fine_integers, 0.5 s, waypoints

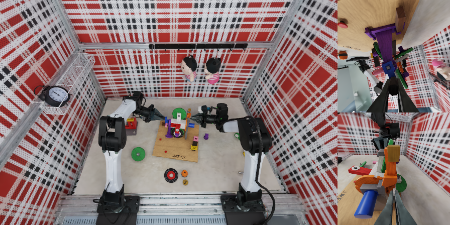R 446 -91 142, 20 97 -13, 98 -19 8, 6. L 435 99 159, -3 -87 -49, 95 -17 25, 17. Camera -126 56 880, 64 0 -77, -1 -100 0
44635,-9141,14182,-14263,-12562,-13375,578,43452,9862,15933,17683,12739,-7784,1690

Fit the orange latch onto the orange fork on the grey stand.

46050,-9526,14756,-12484,-15677,-16395,300,43462,9884,15926,17681,12734,-7790,0
